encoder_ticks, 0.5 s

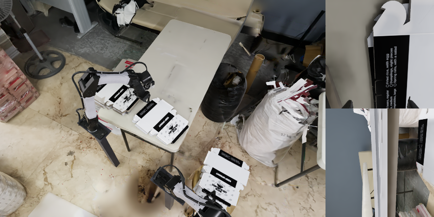R joints -101 143 47 -40 -74 -45, 126 -517 -60, 98 1 -19, -19 3 -98, 10. L joints -24 102 75 -50 5 -19, 336 143 76, 17 -17 -97, -10 -98 15, 51. Camera -232 -437 1178, 44 33 -83, 60 -80 -1
901,3680,2585,1596,1208,1540,10,1771,3212,2899,1478,2105,1827,51

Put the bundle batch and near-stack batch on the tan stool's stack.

878,3933,2727,1647,1187,1472,0,1771,3212,2899,1478,2105,1827,50
